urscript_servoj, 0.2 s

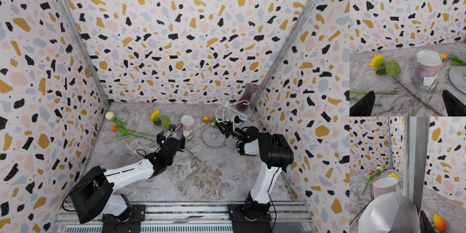R joints -5 118 45 84 -60 10, 440 -204 169, 58 81 9, 81 -59 1, 31. L joints -50 80 42 17 -38 -13, 337 73 198, 95 -16 -27, -16 -99 0, 97. Camera -124 88 885, 65 -3 -76, -1 -100 3
servoj([-0.0798, 2.0535, 0.7800, 1.4608, -1.0385, 0.1713]) # right
rq_move(175) # right
servoj([-0.8797, 1.3926, 0.7359, 0.2929, -0.6718, -0.2208]) # left
rq_move(4) # left

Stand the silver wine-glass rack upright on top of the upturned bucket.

servoj([-0.0799, 2.0511, 0.7792, 1.4521, -1.0387, 0.1702]) # right
rq_move(179) # right
servoj([-0.8797, 1.3926, 0.7359, 0.2929, -0.6708, -0.2208]) # left
rq_move(0) # left
